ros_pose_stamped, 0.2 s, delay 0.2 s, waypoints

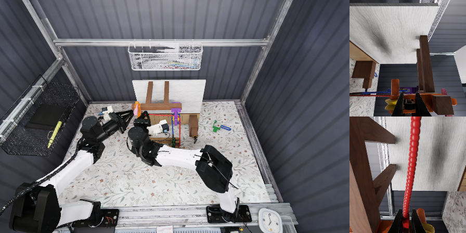R 371 71 308, 100 -7 0, 0 0 -100, 11. L 378 140 308, 73 -69 1, -1 0 100, 13. Camera -131 -53 891, 64 -2 -77, -2 -100 0
right_pose: {position: {x: 0.3707, y: 0.0708, z: 0.3075}, orientation: {x: -0.481, y: 0.516, z: -0.519, w: 0.482}}
right_gripper: {position: 0.0106}
left_pose: {position: {x: 0.3778, y: 0.1405, z: 0.3079}, orientation: {x: 0.649, y: 0.276, z: 0.282, w: 0.651}}
left_gripper: {position: 0.0125}

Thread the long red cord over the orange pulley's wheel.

right_pose: {position: {x: 0.3648, y: 0.0730, z: 0.3075}, orientation: {x: -0.483, y: 0.515, z: -0.517, w: 0.484}}
right_gripper: {position: 0.0259}
left_pose: {position: {x: 0.3778, y: 0.1385, z: 0.3079}, orientation: {x: 0.650, y: 0.277, z: 0.276, w: 0.651}}
left_gripper: {position: 0.0000}
